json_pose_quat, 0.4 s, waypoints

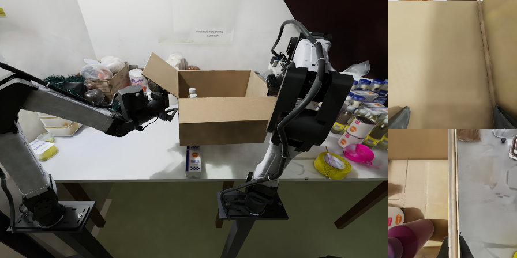R 304 -443 279, 59 1 -81, 2 -100 0, 9. L 327 -62 256, 74 -68 0, 0 0 100, 91. Camera -271 -99 557, 79 -6 -60, -6 -100 1
{"right": {"position": [0.304, -0.443, 0.279], "rotation": [0.003, -0.950, -0.011, -0.312], "gripper": 0.009}, "left": {"position": [0.327, -0.062, 0.256], "rotation": [0.647, 0.647, 0.283, 0.287], "gripper": 0.091}}

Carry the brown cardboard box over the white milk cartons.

{"right": {"position": [0.307, -0.319, 0.288], "rotation": [0.032, -0.940, -0.036, -0.338], "gripper": 0.000}, "left": {"position": [0.303, 0.008, 0.283], "rotation": [0.694, 0.643, 0.215, 0.241], "gripper": 0.092}}
